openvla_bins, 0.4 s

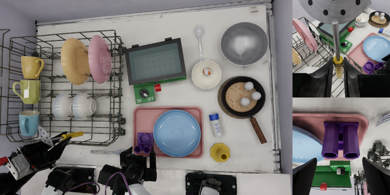R -18 218 792, 22 -10 97, -98 2 22, 84. L -252 123 596, 71 -70 5, 70 69 -19, 16. Camera 876, -19 -8 -98

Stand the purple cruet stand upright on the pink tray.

128 128 128 128 129 129 240 128 128 128 128 128 128 0
